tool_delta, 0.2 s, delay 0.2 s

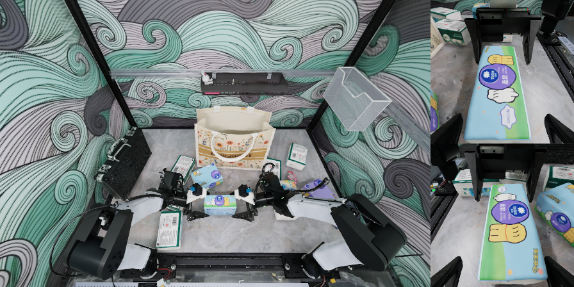R 81 721 268, -91 41 -4, -3 4 100, 94. L -35 714 268, 92 39 -3, -1 -4 -100, 92. Camera 802, 0 76 65, 100 0 0

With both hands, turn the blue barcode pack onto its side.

R504508506496500499421 L495494505504498501422
